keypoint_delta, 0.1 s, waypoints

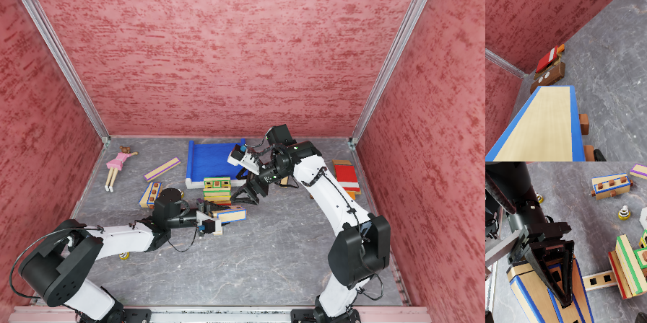R -13 642 432, -80 60 -3, 15 25 96, 95. L -49 743 396, 95 23 20, -1 68 -73, 42. Camera 893, 0 77 64, 100 0 0

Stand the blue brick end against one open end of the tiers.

R518507487481477510529536482 L517512484497475546499526475
